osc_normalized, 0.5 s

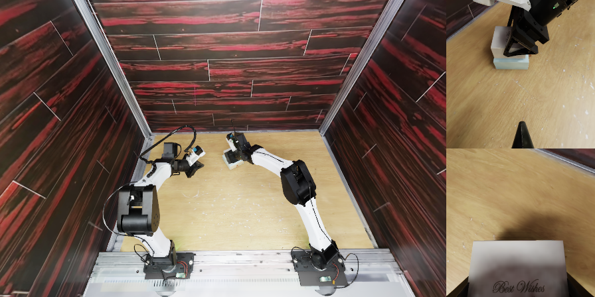R 516 23 65, 57 31 -76, 48 -88 0, 78. L 396 183 134, 38 -71 -59, -88 -48 1, 0. Camera -112 61 892, 63 1 -78, -1 -100 -3

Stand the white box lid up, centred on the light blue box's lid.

[0.001, 0.000, -0.001, 0.000, 0.000, 0.000, -0.61, 0.000, 0.000, 0.000, 0.000, 0.000, 0.000, 1.00]
